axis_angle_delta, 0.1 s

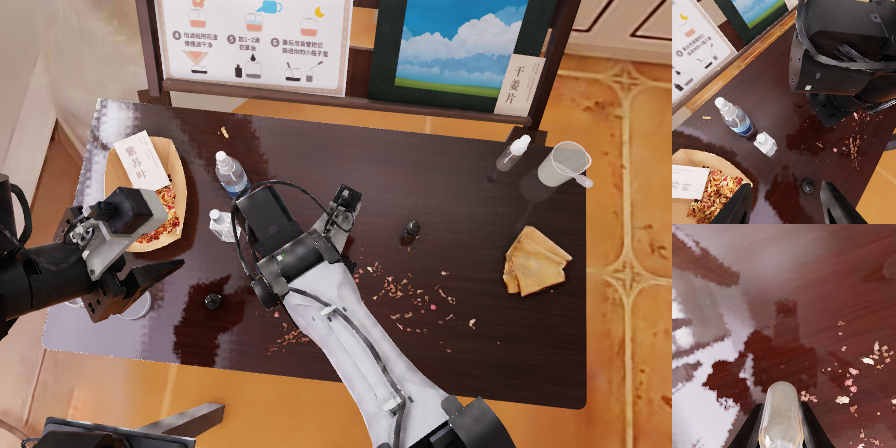R 301 -13 31, 25 -7 -97, -34 -94 -2, 25. L 268 153 206, 46 -57 -68, -77 -64 1, 50. Camera 179 -53 760, 24 3 -97, 14 -99 0

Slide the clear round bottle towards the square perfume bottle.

right position: -0.2 -0.2 0.0; rotation: -0.73 0.68 0.01 1.0; gripper: 2.1
left rotation: 0.74 -0.60 0.31 0.1; gripper: 5.1
